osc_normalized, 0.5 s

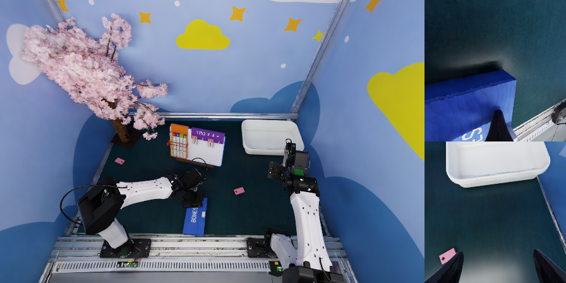R 264 -357 212, 64 -14 -75, -21 -98 0, 78. L 174 -4 41, -3 -42 -91, -7 -90 42, 0. Camera -135 -51 894, 63 -1 -78, 0 -100 1

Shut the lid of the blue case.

[-0.029, 0.163, -0.159, 0.025, 0.063, 0.118, -0.65, 0.004, 0.063, 0.183, 0.005, 0.005, 0.002, 1.00]
